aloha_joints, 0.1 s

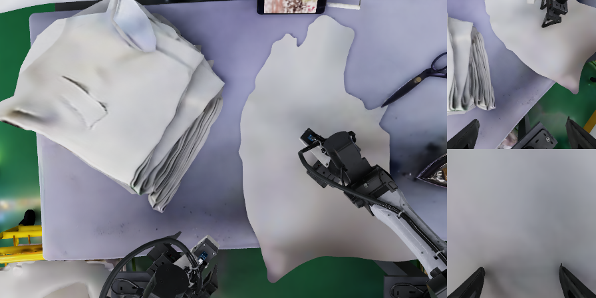R joints 35 117 74 -26 -6 -13, 354 -65 18, 23 30 -93, 77 -64 -2, 80. L joints -30 56 74 -78 7 10, 169 221 277, 39 -35 -85, -67 -74 0, 91. Camera 399 126 1219, -3 4 -100, 0 -100 -4
[-0.531, 0.973, 1.299, -1.369, 0.115, 0.182, 0.99, 0.615, 2.048, 1.297, -0.459, -0.103, -0.235, 0.87]

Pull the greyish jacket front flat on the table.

[-0.531, 0.973, 1.299, -1.369, 0.115, 0.182, 1.00, 0.576, 2.011, 1.220, -0.454, -0.081, -0.267, 0.87]
